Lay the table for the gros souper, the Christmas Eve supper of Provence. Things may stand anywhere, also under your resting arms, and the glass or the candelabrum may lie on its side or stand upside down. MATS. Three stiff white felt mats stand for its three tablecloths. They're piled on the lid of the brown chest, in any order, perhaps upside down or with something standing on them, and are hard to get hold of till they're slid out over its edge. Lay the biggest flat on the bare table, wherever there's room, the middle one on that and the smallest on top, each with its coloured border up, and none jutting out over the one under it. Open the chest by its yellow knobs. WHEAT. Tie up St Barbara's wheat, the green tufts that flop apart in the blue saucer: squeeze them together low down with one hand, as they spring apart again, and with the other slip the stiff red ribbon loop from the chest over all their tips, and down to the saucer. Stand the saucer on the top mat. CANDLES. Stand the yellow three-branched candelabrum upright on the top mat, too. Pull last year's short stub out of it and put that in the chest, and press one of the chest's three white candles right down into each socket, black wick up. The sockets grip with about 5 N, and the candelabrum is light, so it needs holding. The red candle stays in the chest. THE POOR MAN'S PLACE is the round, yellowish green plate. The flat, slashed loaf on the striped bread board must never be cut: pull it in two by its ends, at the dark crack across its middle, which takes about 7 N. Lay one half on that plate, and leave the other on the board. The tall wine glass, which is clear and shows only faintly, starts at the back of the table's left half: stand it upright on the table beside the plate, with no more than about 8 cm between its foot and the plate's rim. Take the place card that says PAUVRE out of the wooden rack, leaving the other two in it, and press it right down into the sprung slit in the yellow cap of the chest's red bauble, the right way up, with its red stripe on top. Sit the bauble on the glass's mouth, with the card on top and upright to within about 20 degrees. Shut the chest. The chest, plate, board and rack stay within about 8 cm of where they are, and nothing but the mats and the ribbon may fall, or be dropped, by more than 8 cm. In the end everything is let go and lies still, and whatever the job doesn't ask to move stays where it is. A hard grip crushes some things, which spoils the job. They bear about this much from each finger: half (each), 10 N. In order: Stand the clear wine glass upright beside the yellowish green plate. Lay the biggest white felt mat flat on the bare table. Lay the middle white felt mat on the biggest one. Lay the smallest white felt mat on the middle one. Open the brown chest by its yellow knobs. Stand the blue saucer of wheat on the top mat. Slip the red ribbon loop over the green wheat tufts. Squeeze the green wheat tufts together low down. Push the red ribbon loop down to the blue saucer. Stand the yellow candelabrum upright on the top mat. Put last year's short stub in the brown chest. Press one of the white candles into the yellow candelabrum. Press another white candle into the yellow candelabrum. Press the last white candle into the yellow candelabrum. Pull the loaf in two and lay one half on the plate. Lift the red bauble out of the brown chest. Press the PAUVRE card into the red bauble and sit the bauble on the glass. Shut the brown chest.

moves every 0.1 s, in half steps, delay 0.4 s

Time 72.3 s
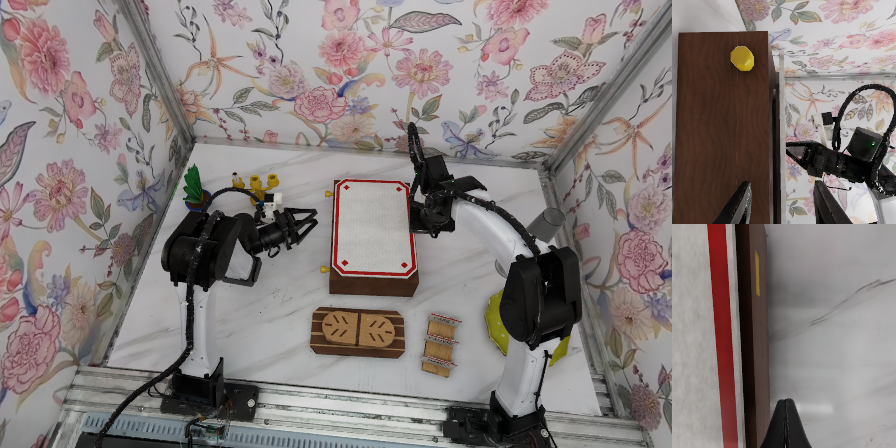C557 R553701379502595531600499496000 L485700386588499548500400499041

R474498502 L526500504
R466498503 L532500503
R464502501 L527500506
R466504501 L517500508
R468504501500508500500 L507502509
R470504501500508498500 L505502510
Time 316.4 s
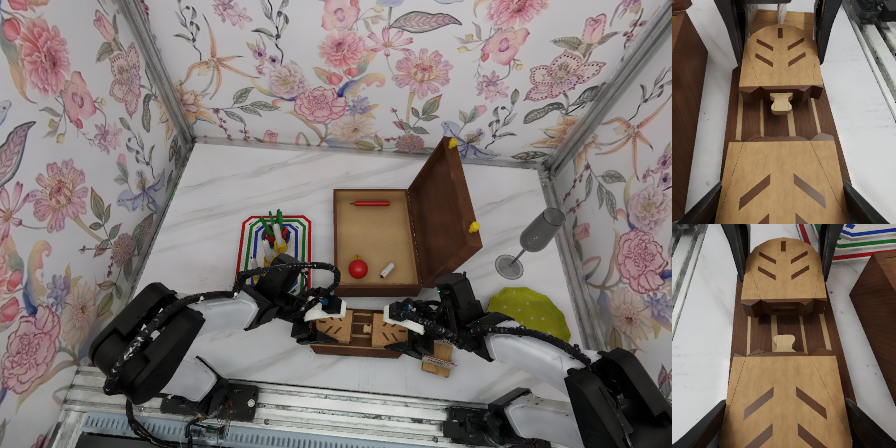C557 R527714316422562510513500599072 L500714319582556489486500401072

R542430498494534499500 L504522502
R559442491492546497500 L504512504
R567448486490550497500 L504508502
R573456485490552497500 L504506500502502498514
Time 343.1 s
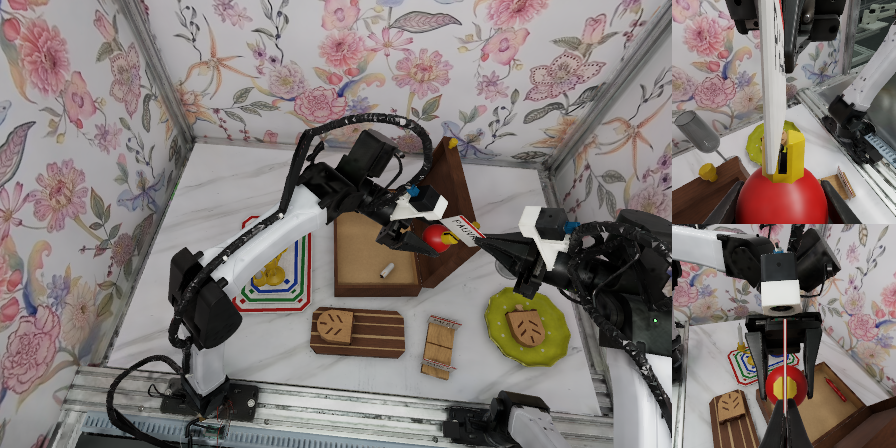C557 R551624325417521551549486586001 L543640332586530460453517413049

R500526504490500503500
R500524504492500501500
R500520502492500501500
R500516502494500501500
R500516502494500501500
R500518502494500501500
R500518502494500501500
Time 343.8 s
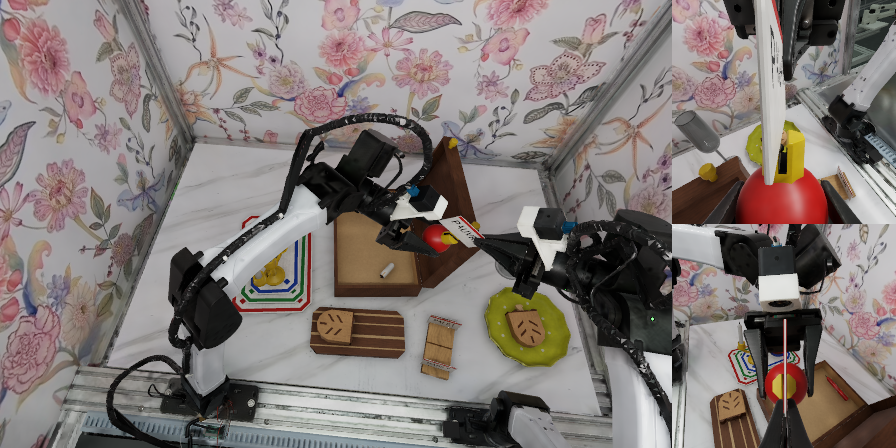C557 R551625325417521551549487586001 L543640332586530460453517413049

R502516502494500501500
R500512502
R500508500
R500506500
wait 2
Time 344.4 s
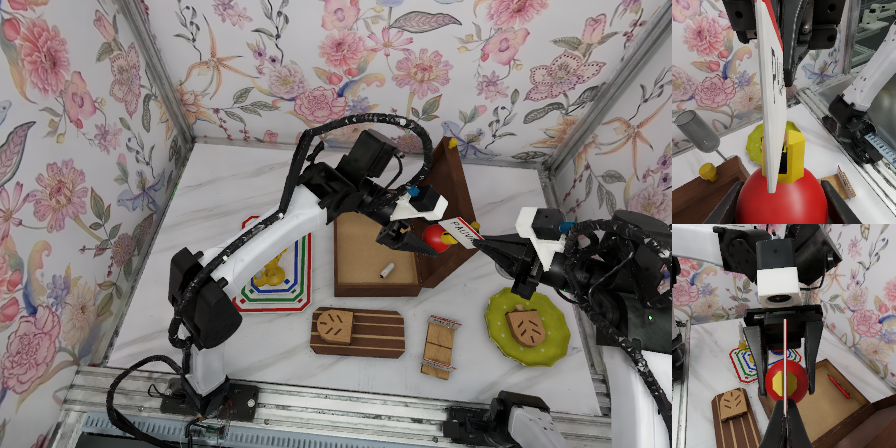C557 R551627325416522551549488586001 L543640332586531460453517413049

hold
R500506502496502500500 L500492496502502498490
R500510504 L501488494502504496490
R501518508494504499500 L501480490503506492490
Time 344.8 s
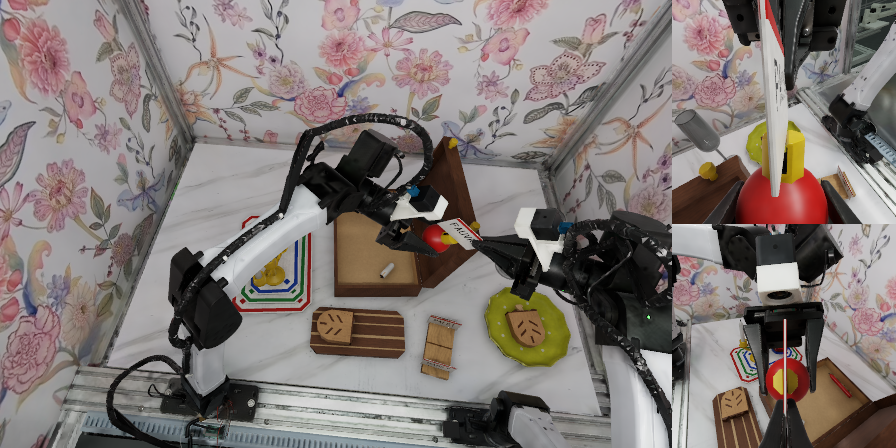C557 R551628325416522550549489586001 L543640332586531460454516413049

R501522512492506499500 L501472486503508490490
R501528516490508497500 L501464484505508488490
R502536518486510495500 L502456480507510483490
R503532516486510497500 L502456480507512483490
R506532518484510497500 L504450476508512479490
R506534518482512498500 L504444474508514477490
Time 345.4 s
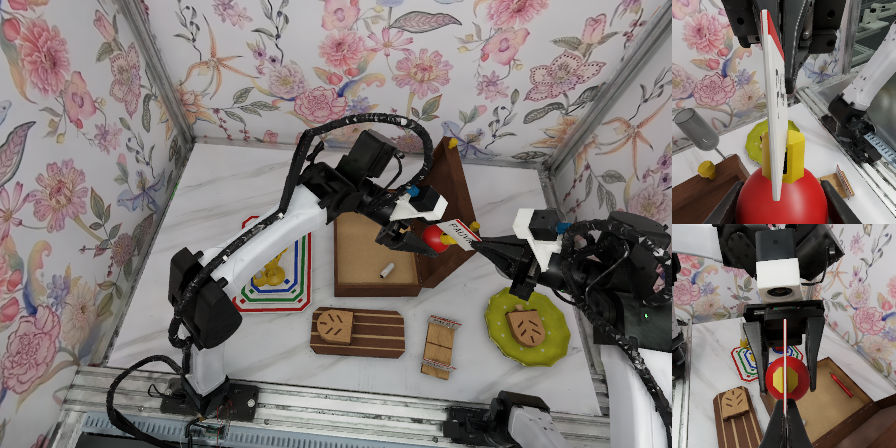C557 R551629325416522550549490587001 L543641332586531460454515413049

R506536520482512498500 L503440472510516477490
R506536520482512498500 L503434468512516475490
R508538517482512498500 L503428464512518473490
R508538517480512498500 L505426463513518471490
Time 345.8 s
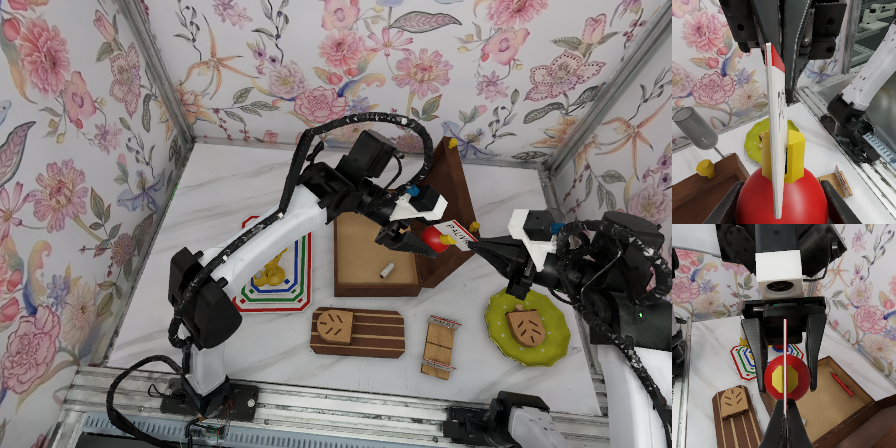C557 R550630326416523550549490587001 L543641332586531460454514413049

R508538517480512498500 L505426461513520471490
R508538517480512496500 L505424461513520471490
R508538517480512496500 L505424461513520471490
R508538517480512496500 L505424461513520471490
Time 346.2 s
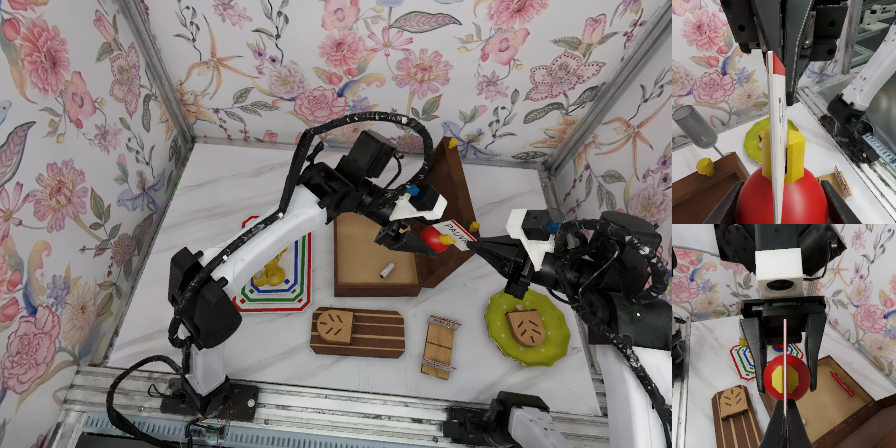C557 R550630327416523550549490587001 L543641332586531460454514412049

R508538517480512496500 L504424459513520471490
R508538517480512496500 L505424461513520471490
R508538517480512496500 L505424461513520471490
R508538517480512498500 L505424461513520471490
R508538517480512498500 L505424461513520471490
R508538517480512496500 L504424459513520471490
R508536517480512496500 L504424459513520471490
R508538517480512496500 L504424459513520471490
R508538517480512496500 L504424459513520471490
R508538517480512496500 L504424459513520471490
R505528514484510497500 L505432463512518473490
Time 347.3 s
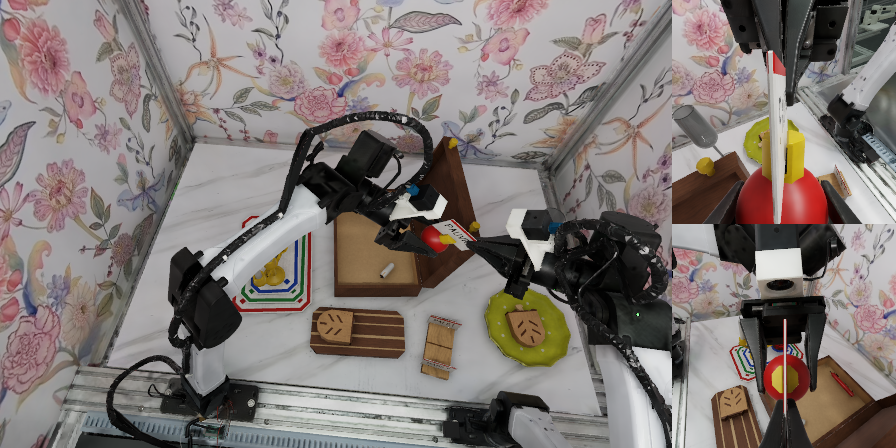C557 R550630327416523550549490587001 L542641332586531460454514412049

R503520510490506497500 L503442468510516477490
R501512506494504499500 L502454474508512481490
R498502502498502498500 L500468482505510488490
R498502502 L501478486503508492490
R498500502 L499490492502504496490
L499494494500504498514
L500498496500502498510
L498496496500502498524
R500494502 L496496496500504498516
R500492500 L480490506500504498509
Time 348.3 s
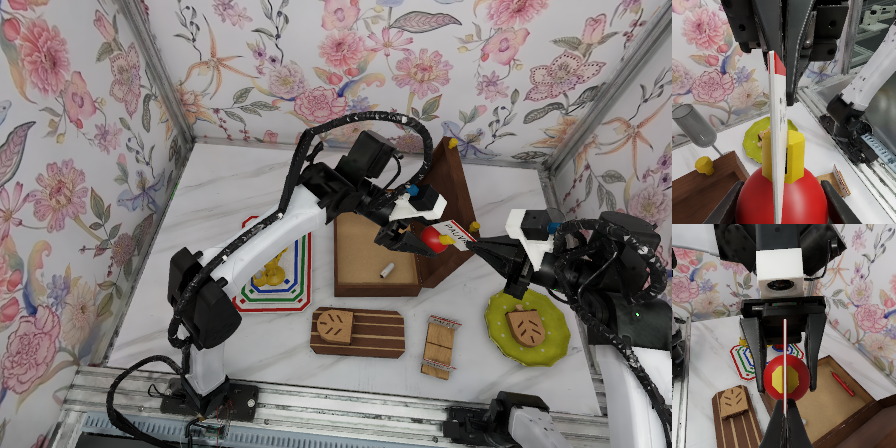C557 R550631327416523550549490587001 L542641332586531460454513412050

R500490500 L465486513
R508490503498506500500 L444476525
R515492507492510499500 L427468535
R515492507492510499500 L442478523
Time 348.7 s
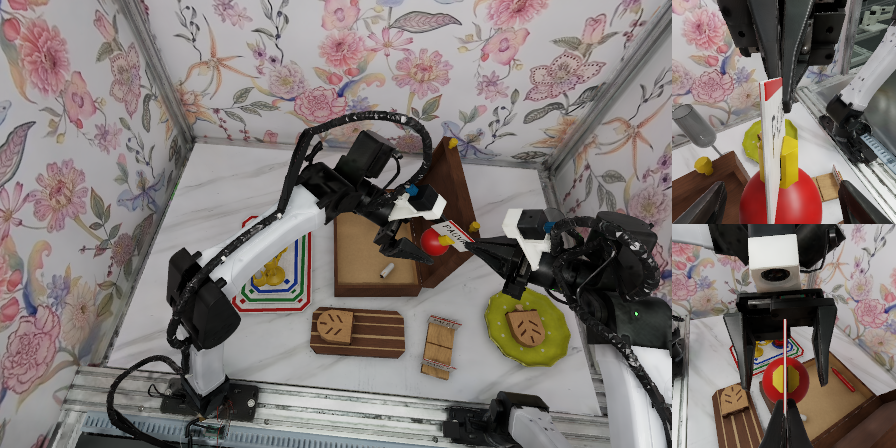C557 R550632327417525550550491586001 L542641332586531459454513412075

R530488515486520497500 L455494512496506500500
R544482522480532496500 L467510509492506503500
R561470531475542494500 L479514510492506503500
R567468532471544495500 L487516513492504503500
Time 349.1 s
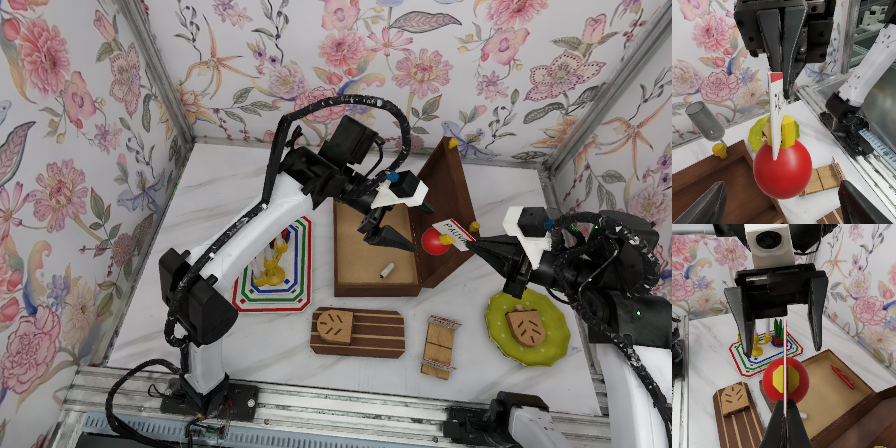C557 R550631327418526551551492586001 L535637336587531461455515412075

R573470531469546493500 L508528521493498507500
R577476531467546493500 L523538530493492511500
R577482527469546493500 L546550546493480515494
R576488523471544495500 L568566560494470521494
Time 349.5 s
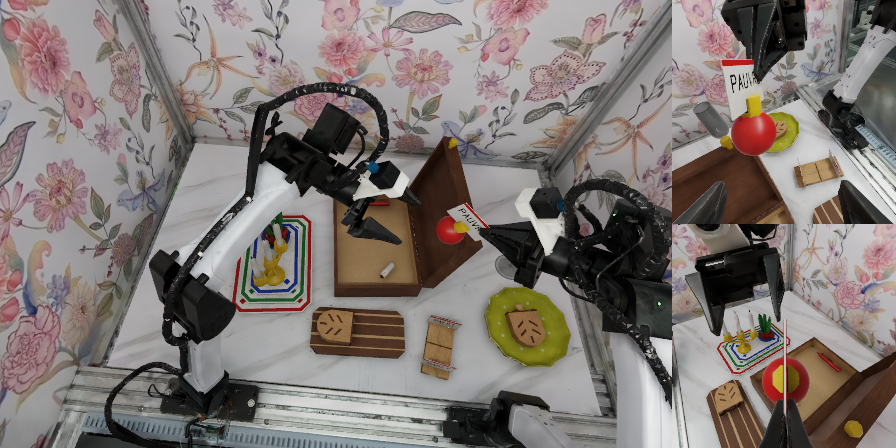C557 R557627331427533560563498577001 L527632337587531461455517413075

R559494513476534496500 L567568556494472521500
R559492513480532496500 L578562557494466519492
R562494516480532496500 L582566563492462517492
R562496518482532496500 L580568561492462517495
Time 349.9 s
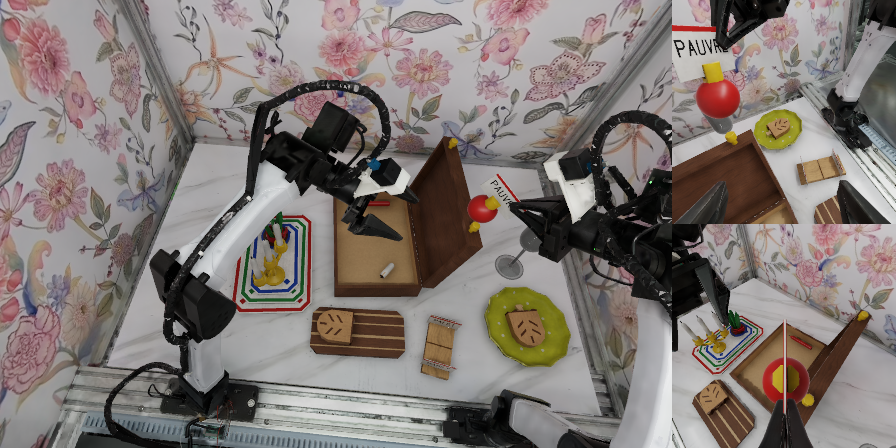C557 R568621339444544570579505561001 L529634339587533465458515411071

R570502524481536494500 L585572550489464515492
R579506525481538492500 L586574540489466513492
R566506520485532493500 L569566534491472509500
R570514524485534493500 L570558536490470505492
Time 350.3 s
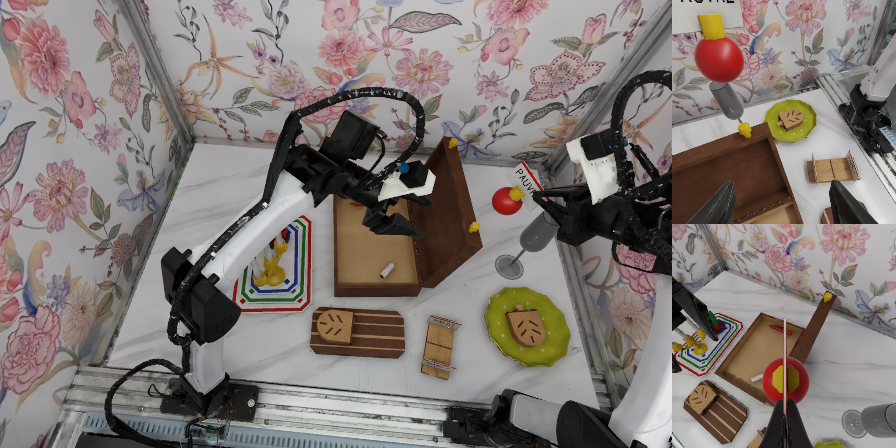C557 R578618342457553573588508546001 L538639343589539476469511405062

R575520525485536493500 L570550544492464503492
R568514524489532493500 L564542542494468501500
R575520529489534491500 L556538537494472501500
R577524531489536491500 L545536536496476498500
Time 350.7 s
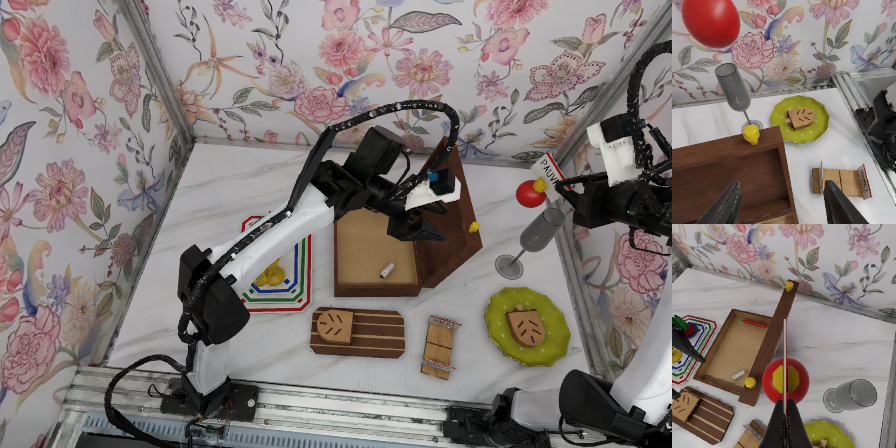C557 R587618347470560574595508532001 L548645344589543483479505402055

R571520530491532491500 L538532537496480498500
R573530533491532493500 L531532531498486500500
R570532536491528493500 L526530526500490500500
R557526531495522492500 L522530522500492502500
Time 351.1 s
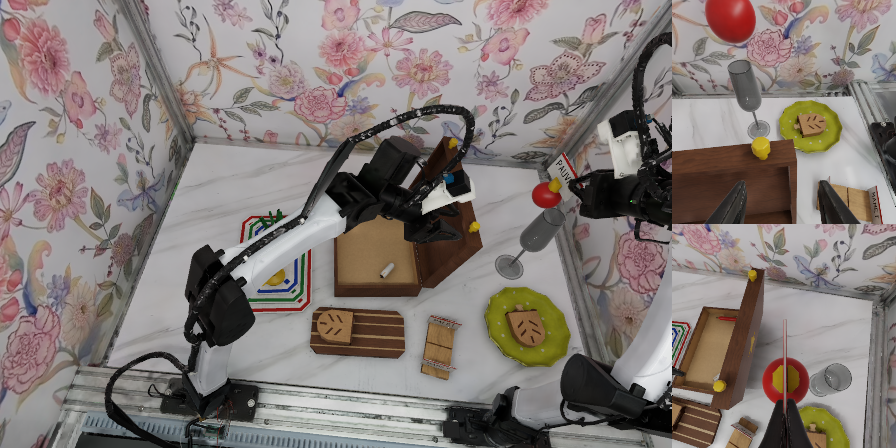C557 R597623351484568572599508514001 L555648346590542494492501400048

R551534529495520494500 L522528520502494502500
R544536524497518494500 L520528518
R540532520497516494500 L520528518
R536520517501512494500 L517524514
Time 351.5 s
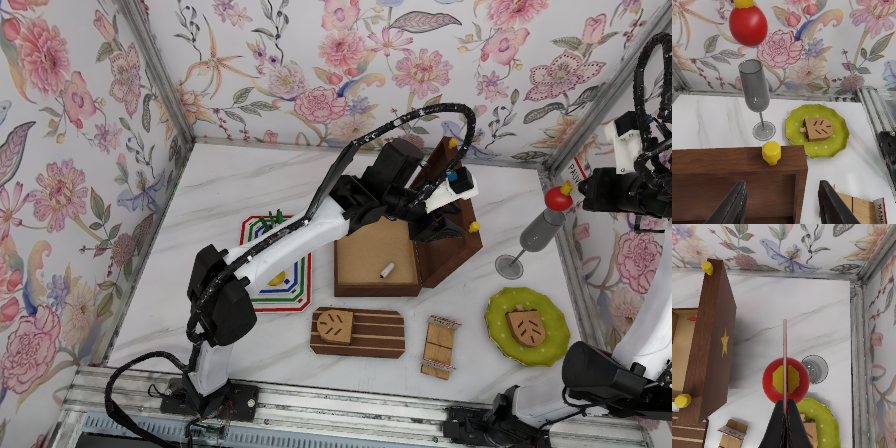C557 R605629355495574567600506500001 L557648348591542498498500400048

R527510514505510493500 L511512509
R521512512506506495500 L505496506
R519510508508506495500 L502490502
R514502505509504493500 L500490500
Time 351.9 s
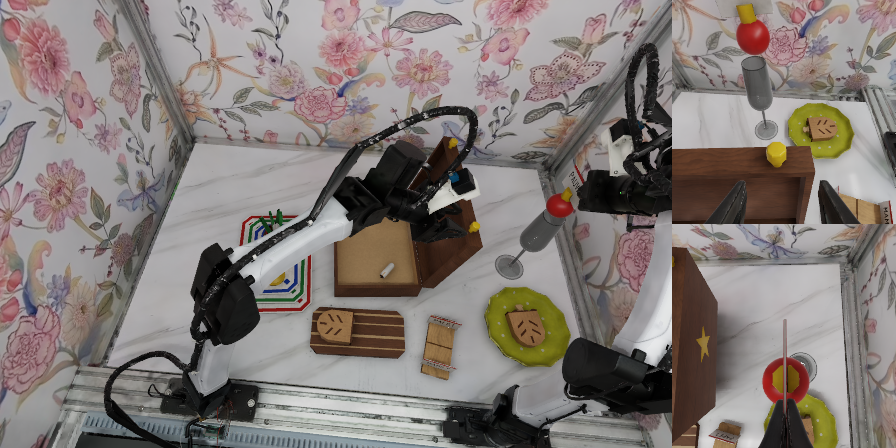C557 R610636357500578563600505493001 L558652350590543499499499400048

R512494501511504493500 L500492500
R512490501511502493500 L500494500
R510490501512502495500 L500494498
R510488501512502495500 L500494498
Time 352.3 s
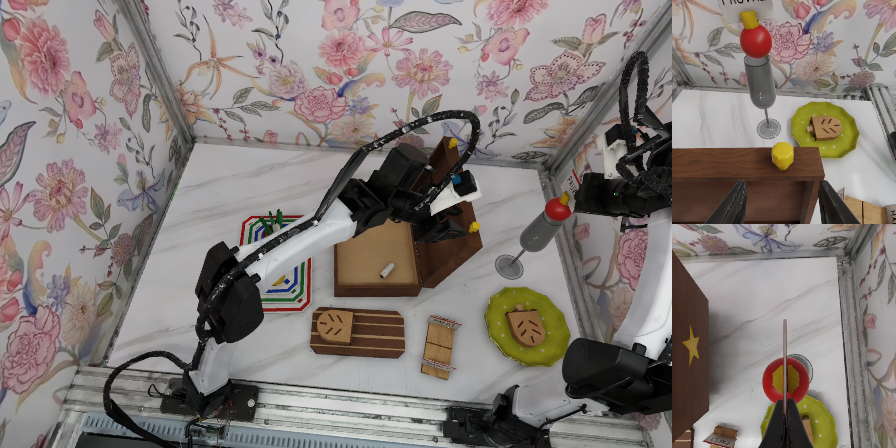C557 R611641359502580561599505491001 L559653351590543500500500400048

R510486501510502495500 L500496498
R510482499512502495500 L500496498
R510482499510502495500
R510482499510502495500
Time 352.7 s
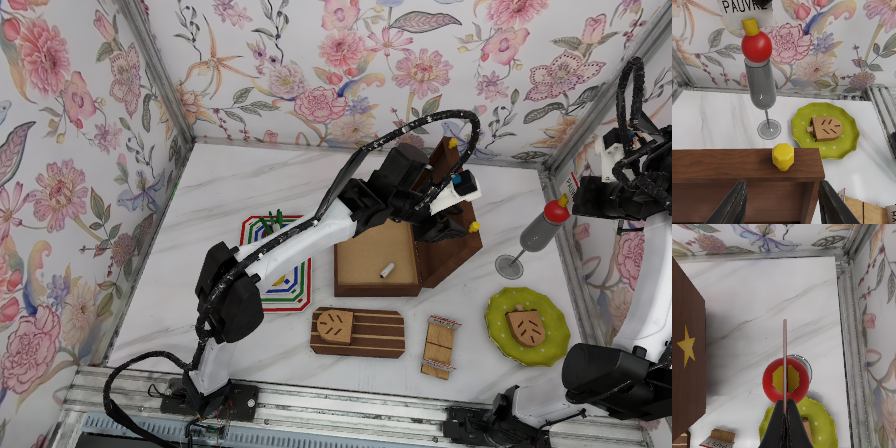C557 R612643359502579561599505490001 L559653351590543500500500400048

R508484499508502495500
R504490500506500497500
hold
hold
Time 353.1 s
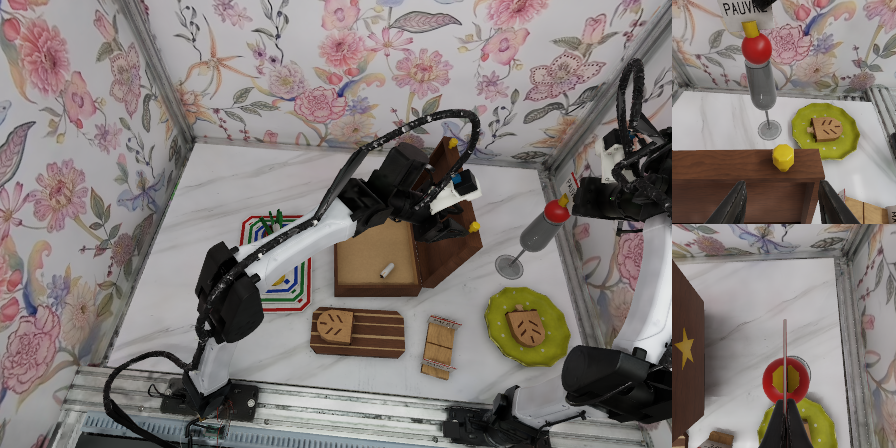C557 R612643359503579562599504490001 L559652351590543501500500400048

hold
hold
hold
hold
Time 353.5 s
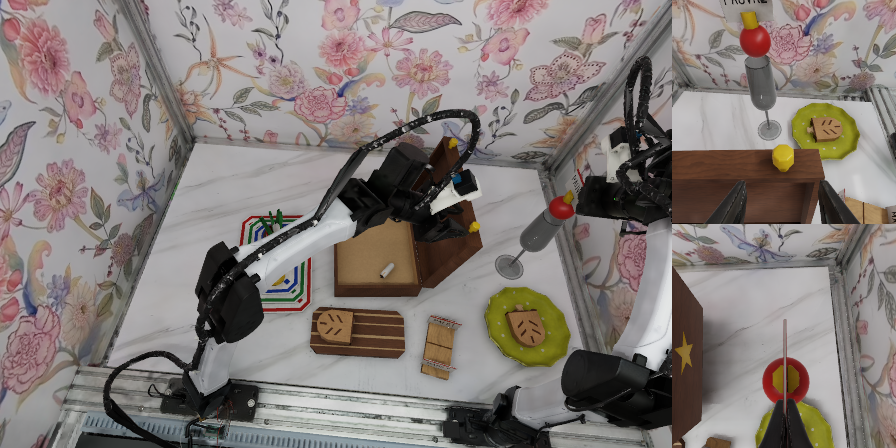C557 R613641359505576565599503489001 L559652351590543501500500400048

R498506500502500500500 L508502499
R500510500504500500500 L516506499
R500514500508500497500 L528512497500502498493
R500506502512498497500 L536526501498502500493
R500498504512498497500 L531534505
R503494506512498497500 L529534507
R501500506508498497500 L525526510
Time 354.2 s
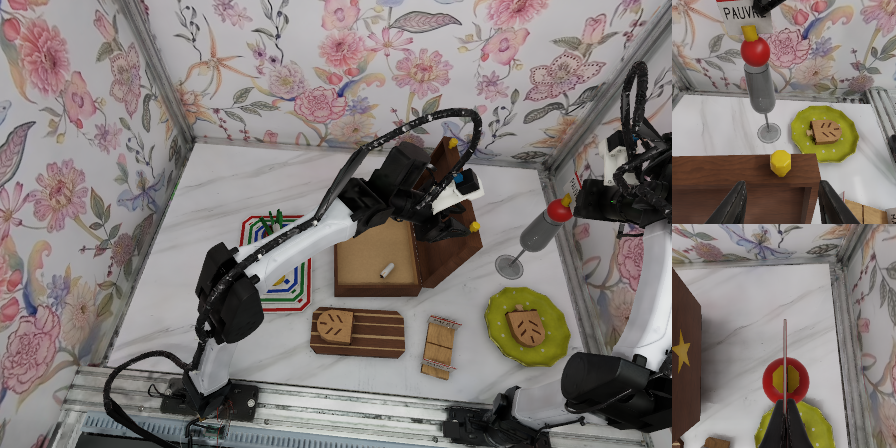C557 R613643358505576564599503489001 L560651350591541500500501400046

R500502504506498497500 L525518510
R498498504506498497500 L519518510
R498498502 L517522508500496502492
R498500502 L519524510500496502492
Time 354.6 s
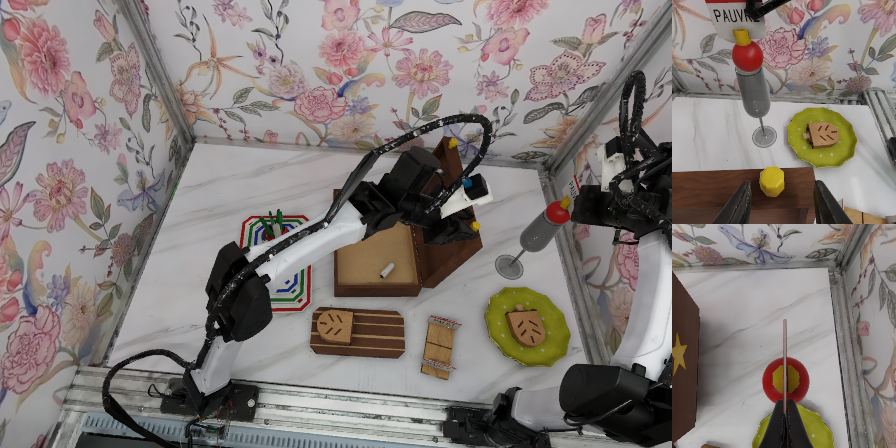C557 R613645358506574567599503489001 L565653349591542498498500400041

R498502500 L523524510
L521522510
R498502500 L517522510
L511520511
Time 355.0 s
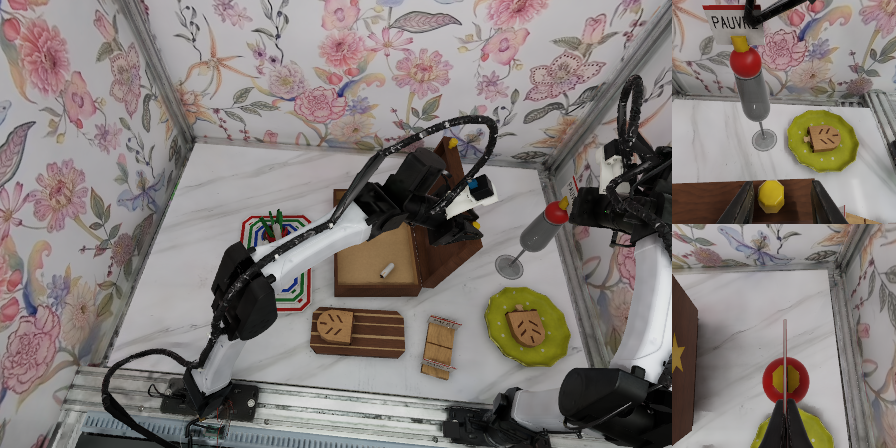C557 R613646359506573568599502489001 L567654349591541498498500400036

L509518511
L507518509
L507518509
L507518509
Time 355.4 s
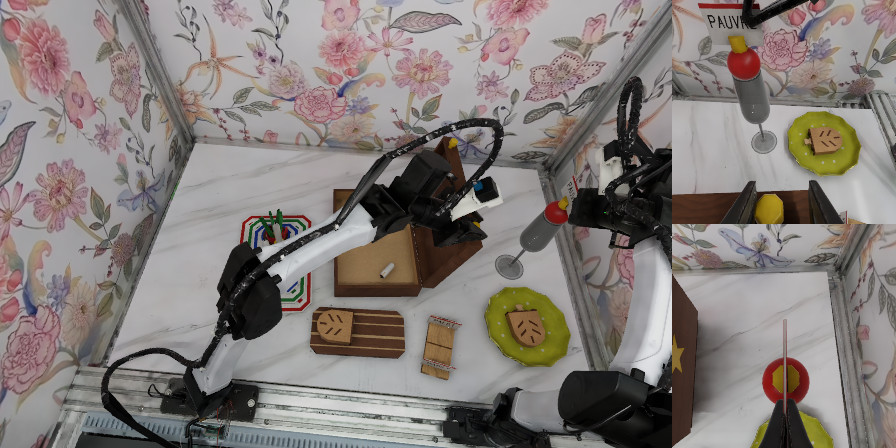C557 R613646359506572569599502489001 L569655349591542499498500400034

L507518509
L505516508
L503512506
L500502504
L500498502
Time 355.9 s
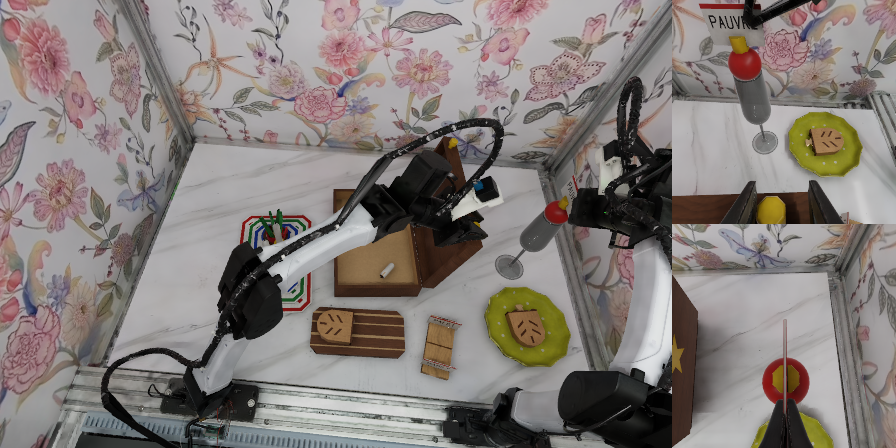C557 R613646359506572569599502489001 L569655349591541499499501400034

hold
hold
R500502500500500500514 L500500500500500500495
R500502500500500500509 L500500500500500500495
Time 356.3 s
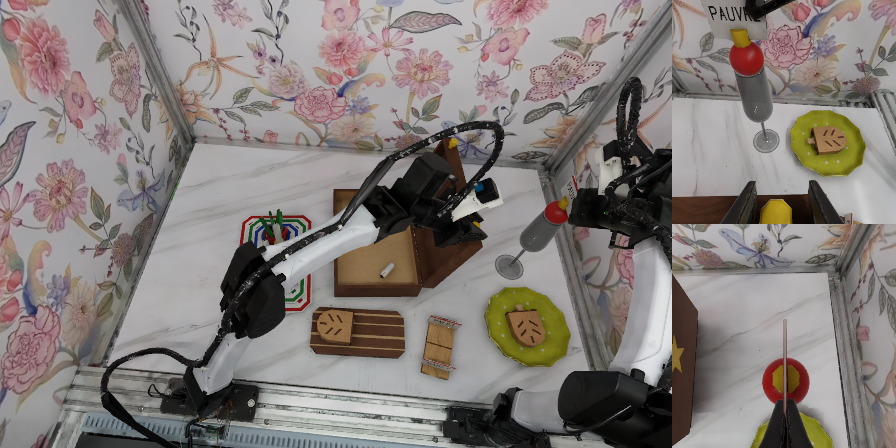C557 R613646359506572569599502490001 L570657350591542500499500400034

R500502500500500500505 L500500500500500500494
L500500500500500500494
R500496500 L500500500500500500494
R500496500 L500500500500500500494
L500500500500500500494
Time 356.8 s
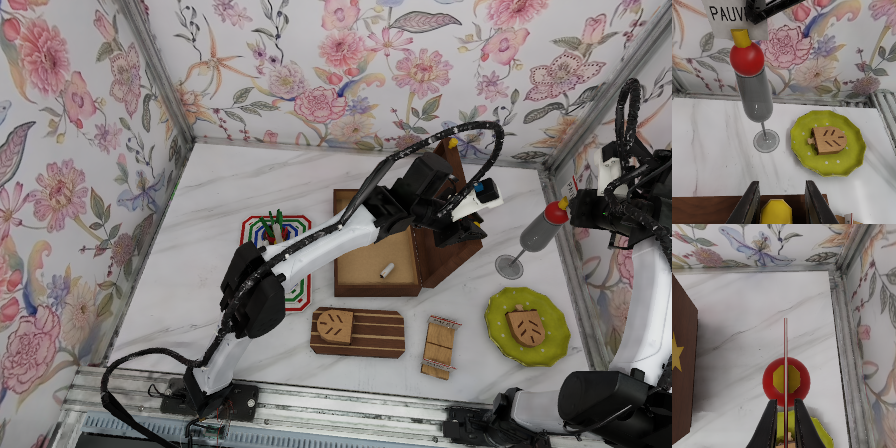C557 R613647359506572569599502490011 L570657350591542500499501400030

L500500500500500500494
L500500496498502500494
L499500494498504500494
L499500494498504500494
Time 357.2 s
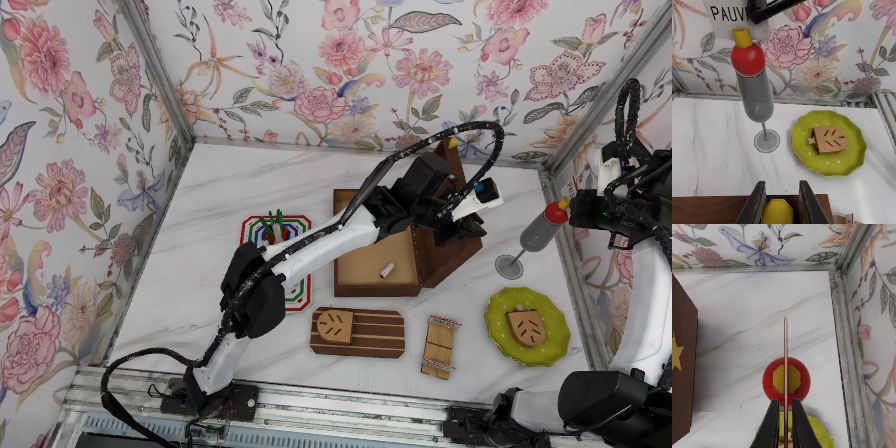C557 R613647359506572569599502490008 L570657350591542500500501400021

L499500494498504500495
L499500494498504500495
R500500500500502500513 L499500494498504500507
R500500500500500500513 L499500494
